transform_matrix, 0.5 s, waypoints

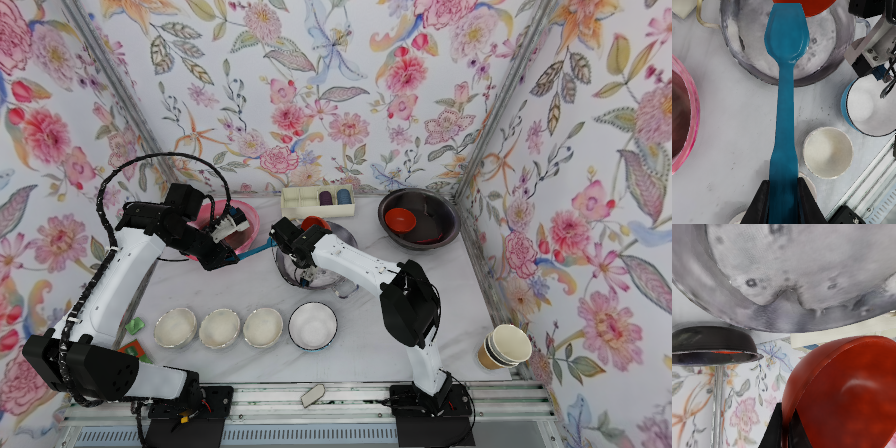R 379 -40 174, 68 -28 -67, 46 88 10, 6. L 282 197 251, 23 -39 -89, -75 -65 9, 19. Camera -125 -64 872, 64 0 -77, -1 -100 0
right matrix: -0.569 0.456 0.685 0.379 0.374 0.885 -0.278 -0.040 -0.733 0.098 -0.674 0.174; gripper: 0.006
left matrix: 0.616 -0.753 0.230 0.282 -0.649 -0.651 -0.393 0.197 0.446 0.093 -0.890 0.251; gripper: 0.019

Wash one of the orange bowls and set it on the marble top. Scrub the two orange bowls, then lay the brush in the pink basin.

right matrix: -0.510 0.441 0.739 0.382 -0.031 0.849 -0.528 -0.047 -0.860 -0.292 -0.419 0.189; gripper: 0.000
left matrix: 0.601 -0.766 0.226 0.279 -0.660 -0.636 -0.400 0.196 0.450 0.091 -0.888 0.255; gripper: 0.000
